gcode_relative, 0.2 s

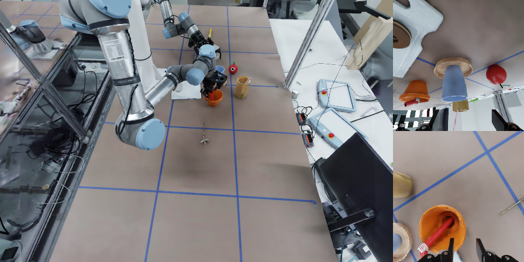R 438 -244 139, 7 12 -99, -51 -85 -14, 40. L 439 108 157, 63 -56 -54, 69 72 7, 88. Camera 410 -1123 1006, -3 57 -82, 100 5 0

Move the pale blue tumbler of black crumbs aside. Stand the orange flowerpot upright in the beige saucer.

T1 G91 G1 X0.0 Y-0.6 Z0.7 A-0.1 B-0.1 C0.0 S40.4
T2 G91 G1 X7.0 Y-7.1 Z-19.4 A-0.2 B0.1 C0.6 S87.6
